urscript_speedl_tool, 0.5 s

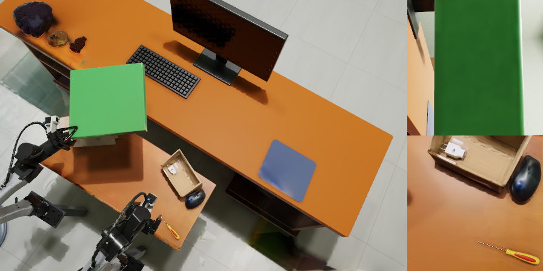R -211 1222 32, 25 86 44, 86 1 -50, 93. L -500 1162 342, 82 -7 57, -7 -100 -3, 35. Camera 1540, 0 96 26, 100 0 0

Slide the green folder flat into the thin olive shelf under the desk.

speedl(in_tool([0.000, 0.000, 0.000, 0.00, 0.00, 0.00]), a=5) # right
rq_move(0) # right
speedl(in_tool([0.081, -0.001, -0.085, -0.01, 0.31, 0.02]), a=5) # left
rq_move(255) # left
